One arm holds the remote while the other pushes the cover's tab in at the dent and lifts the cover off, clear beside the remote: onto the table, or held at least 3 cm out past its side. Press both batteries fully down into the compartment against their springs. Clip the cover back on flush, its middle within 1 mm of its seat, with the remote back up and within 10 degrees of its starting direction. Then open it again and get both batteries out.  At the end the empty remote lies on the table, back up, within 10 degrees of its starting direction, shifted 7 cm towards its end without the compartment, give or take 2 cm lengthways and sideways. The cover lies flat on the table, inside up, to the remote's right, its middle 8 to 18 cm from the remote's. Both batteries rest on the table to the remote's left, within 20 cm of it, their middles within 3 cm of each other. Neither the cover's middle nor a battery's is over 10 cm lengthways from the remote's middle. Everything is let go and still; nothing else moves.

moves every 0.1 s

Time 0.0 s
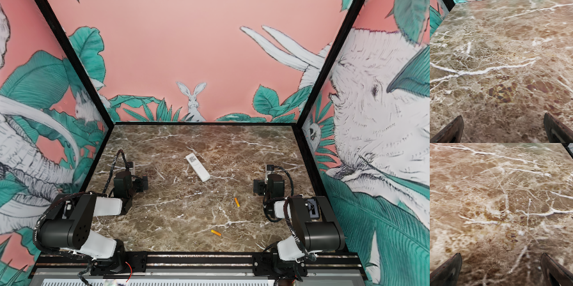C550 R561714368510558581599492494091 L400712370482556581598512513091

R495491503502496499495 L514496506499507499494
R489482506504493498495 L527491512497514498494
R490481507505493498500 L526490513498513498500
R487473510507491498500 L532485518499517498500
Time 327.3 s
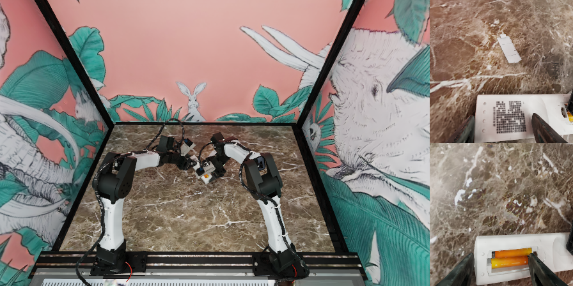C550 R486716373449585485444480580063 L468714396569564534557482419064

R499502502500500500504
R499502502
R499502502
R498502503
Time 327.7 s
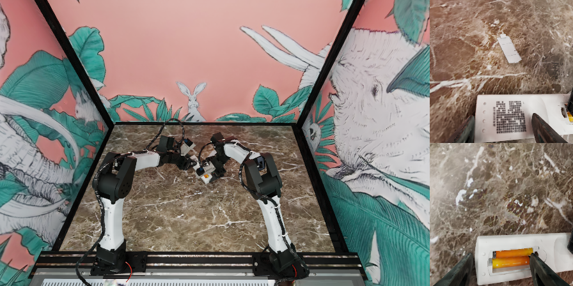C550 R486716373449585484443481580066 L468714396569564534557482419064

R498502503
R498502503
R498502503
R498502503
R498502503
R498502503
R498502503
R498502503
R498502503
R498502503
R498502503
R498502503
R498502503
R498502503
R498502503
R498502503
R498502503
R498502503501500501495
R498502503501500501495
R498502503501500501495
R499502502501500500495
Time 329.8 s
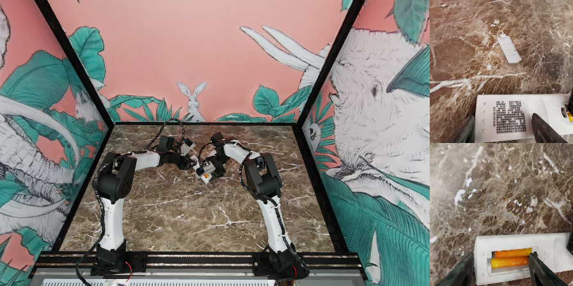C550 R486716373449585484443481580063 L468714396569564534557482419064

R499502502501500500495
R499502502501500500495
R499502502501500500508
R499502502
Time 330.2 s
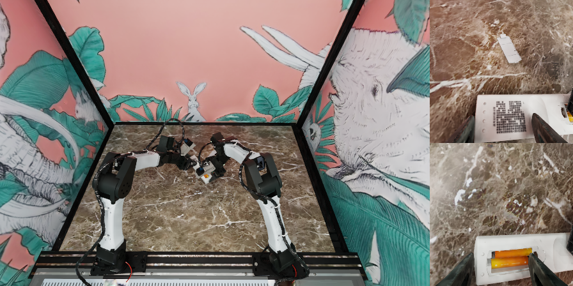C550 R486716373449585484443481580063 L468714396569564534557482419064

R499502502
R499502502
R499502502
R499502502
R499502502
R499502502
R499502502
R499502502
R499502502
R499502502
R499502502
R498487504504500502500
R497473506506500504500
R497468506510500505500
R497464506513500506500
R497464506514500507500
R497464506514499508500
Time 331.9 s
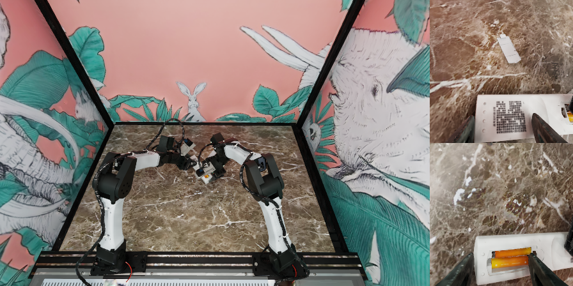C550 R486715373449585489444477580063 L468714396569564534556482419064

R497464506514499509500
R497464506515499509500
R497464506515499509500
R497464506515499509500
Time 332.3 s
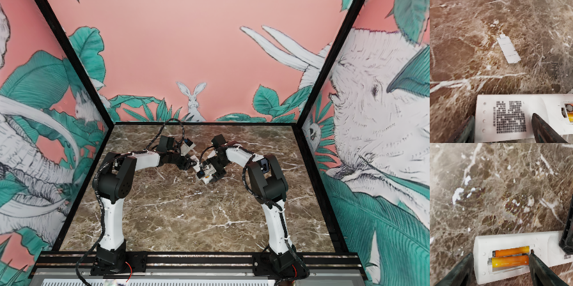C550 R486715372447585495445470578064 L468714396569564534556482419064

R497465506512499508500
R497465506510499508500
R497471506507499506500
R497474505506499506500
